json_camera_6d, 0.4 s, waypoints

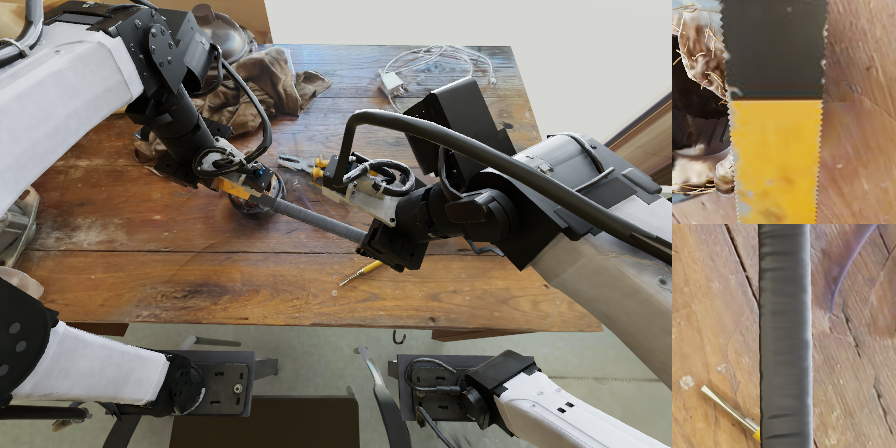R 48 10 433, -45 17 88, 39 -84 36, 56. L -194 -72 505, 0 37 93, -39 85 -35, 21. Camera 559, -1 -38 -92
{"right": {"position": [0.048, 0.010, 0.433], "rotation": [-0.802, -0.509, -0.313, 0.395, -0.845, 0.361], "gripper": 0.056}, "left": {"position": [-0.194, -0.072, 0.505], "rotation": [0.921, 0.362, -0.141, -0.389, 0.854, -0.345], "gripper": 0.021}}

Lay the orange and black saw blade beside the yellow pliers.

{"right": {"position": [0.021, 0.016, 0.481], "rotation": [-0.819, -0.475, -0.321, 0.358, -0.861, 0.361], "gripper": 0.056}, "left": {"position": [-0.192, -0.073, 0.504], "rotation": [0.921, 0.360, -0.148, -0.389, 0.855, -0.342], "gripper": 0.000}}
